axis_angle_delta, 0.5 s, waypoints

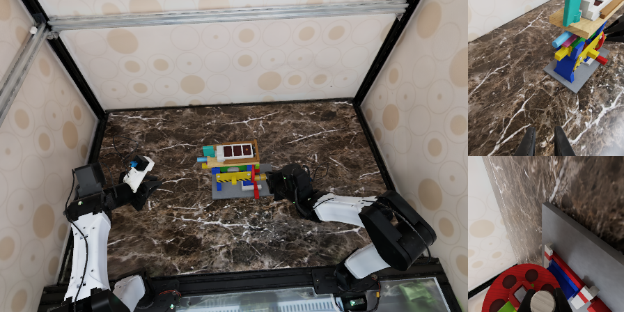R 342 -109 72, 73 37 -57, -61 -3 -80, 15. L 278 253 201, 57 -63 -53, -74 -67 0, 19. Camera -113 46 927, 54 -4 -84, -7 -100 0

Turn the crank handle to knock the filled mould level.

right position: -1.2 2.2 -1.3; rotation: 0.50 -0.83 0.25 10.1; gripper: 1.3
left position: 0.0 0.0 0.0
